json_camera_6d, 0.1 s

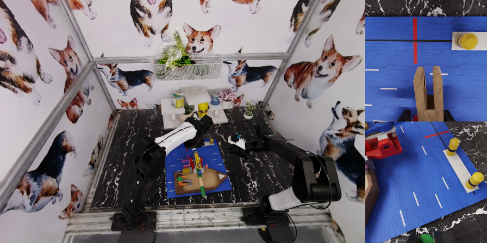R 259 159 852, -74 26 62, 25 -75 61, 12. L 54 136 881, -5 45 89, 99 -10 11, 30. Camera 863, -2 -66 -75
{"right": {"position": [0.259, 0.159, 0.852], "rotation": [-0.628, -0.603, -0.491, 0.246, -0.753, 0.610], "gripper": 0.012}, "left": {"position": [0.054, 0.136, 0.881], "rotation": [-0.136, -0.885, 0.445, 0.989, -0.097, 0.108], "gripper": 0.030}}

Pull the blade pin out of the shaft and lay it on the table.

{"right": {"position": [0.287, 0.173, 0.859], "rotation": [-0.804, -0.503, -0.317, 0.244, -0.765, 0.595], "gripper": 0.000}, "left": {"position": [0.061, 0.122, 0.874], "rotation": [-0.148, -0.899, 0.412, 0.989, -0.128, 0.076], "gripper": 0.029}}
